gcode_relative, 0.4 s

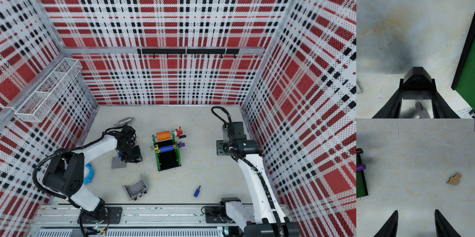R 256 -297 202, 50 1 -87, 1 -100 0, 50. L 269 160 45, 0 -30 -95, 17 -94 29, 40. Camera -124 -71 879, 65 0 -76, 0 -100 0

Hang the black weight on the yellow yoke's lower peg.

T1 G91 G1 X0.0 Y0.0 Z0.0 A0.0 B0.0 C0.0 S51.3
T2 G91 G1 X3.3 Y-2.0 Z2.1 A-1.1 B-10.1 C-12.7 S0.0
